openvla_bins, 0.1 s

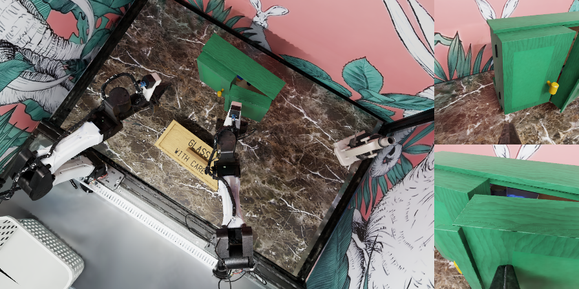R 63 -131 1050, 21 -91 36, 98 21 -3, 0. L -166 -199 1036, 78 -53 32, 59 80 -11, 0. Camera 1229, 0 -12 -99

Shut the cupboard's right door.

128 126 128 128 128 129 0 128 128 128 128 128 128 0
